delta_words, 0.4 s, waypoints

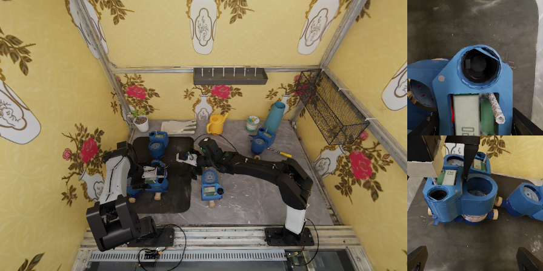R -106 698 404, -87 49 9, 0 -19 98, 88. L -260 739 355, 28 95 13, 2 13 -99, 68. Camera 883, -1 76 65, 100 1 0

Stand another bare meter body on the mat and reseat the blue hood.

R right 0 open 1 L down 8 tipnear 2 tipright 1 close 18
